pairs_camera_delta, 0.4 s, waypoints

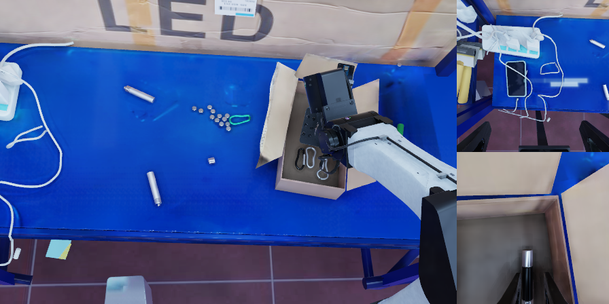R 196 -48 911, 18 -12 98, 96 22 -15, 26. L -405 -47 587, -9 -7 99, 100 0 9, 95. Camera 853, 8 -37 -92

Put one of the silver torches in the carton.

R: position x=-42 y=-42 z=-70 rotation rx=+2.8 ry=-7.3 rz=-11.7 | L: position x=+0 y=+0 z=+0
